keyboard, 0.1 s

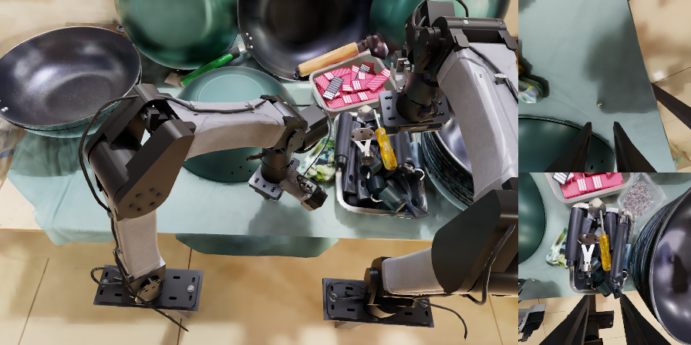R 266 503 389, 15 96 22, 99 -15 -1, 43. L 25 665 336, -3 100 -2, -53 -3 -85, 31. Camera 711, -1 86 50, 100 1 0

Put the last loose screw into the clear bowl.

L> f4
